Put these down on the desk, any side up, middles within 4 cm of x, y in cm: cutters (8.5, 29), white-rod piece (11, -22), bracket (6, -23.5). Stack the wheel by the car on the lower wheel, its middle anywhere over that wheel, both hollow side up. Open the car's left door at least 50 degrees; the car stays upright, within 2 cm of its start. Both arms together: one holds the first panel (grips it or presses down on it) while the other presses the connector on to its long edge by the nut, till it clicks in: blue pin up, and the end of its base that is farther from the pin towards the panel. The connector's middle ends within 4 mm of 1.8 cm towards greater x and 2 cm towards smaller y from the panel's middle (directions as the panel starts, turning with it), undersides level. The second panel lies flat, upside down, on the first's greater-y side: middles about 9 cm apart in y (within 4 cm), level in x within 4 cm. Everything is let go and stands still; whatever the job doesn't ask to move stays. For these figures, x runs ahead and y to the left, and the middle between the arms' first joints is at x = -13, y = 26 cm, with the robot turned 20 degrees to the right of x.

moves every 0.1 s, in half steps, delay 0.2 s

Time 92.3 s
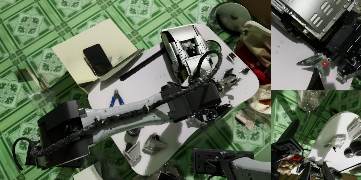C575 R524654224509597520409500541022 L539665287524591534585497448000

L478528506499490510500
L468506497499492512500
L457486486499492512500
L440460477501494510500
L429434468500496506500
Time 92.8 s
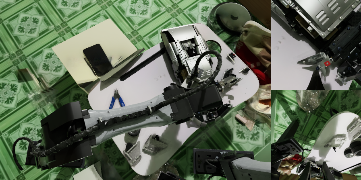C575 R524654224509597520409500541022 L537665287520592535588498453000

L415418469
L411420473
L420446481500496506540
L430470484501498510540
L453494490501498510531
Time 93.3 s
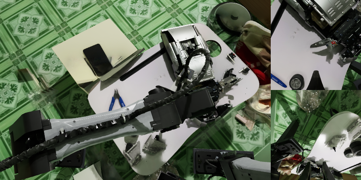C575 R524654224509597520409500541022 L526650282522591535588497453016

L465506493501498510507
L476508496501498508500
L480504498500498506500
L482504499500498506500
L482504499500498506500
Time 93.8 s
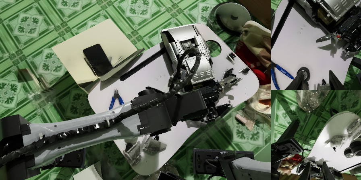C575 R524654224509597520409500541022 L522649280520592535589499453046

L484502499
L490500499
L494496500
hold
hold
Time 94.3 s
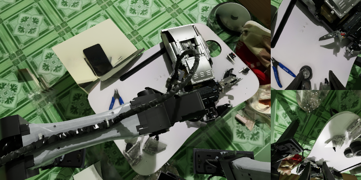C575 R524654224509597520409500541022 L520649280517592535589501454046

hold
hold
hold
hold
hold
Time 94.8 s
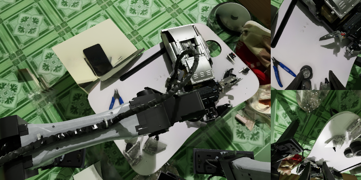C575 R524654224509597520409500541022 L520649280517592535589501454046

hold
hold
hold
hold
hold
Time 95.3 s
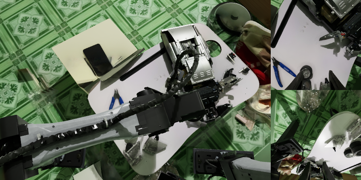C575 R524654224509597520409500541022 L520649280517592535589501454046

hold
hold
